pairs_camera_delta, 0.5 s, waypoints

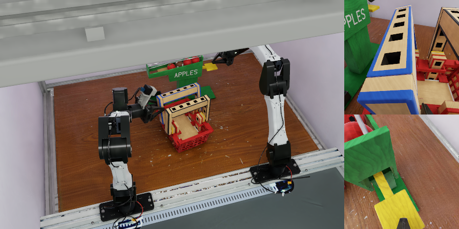R 196 -246 1524, -70 35 63, 25 -71 66, 0. L -53 -32 1362, 84 -17 52, 51 59 -63, 38. Camera 1164, 1 -67 -74

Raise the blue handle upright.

R: position x=+0 y=+0 z=+0 | L: position x=+4 y=+4 z=-6 rotation rx=+3.4 ry=-0.3 rz=+2.4 grip=-1
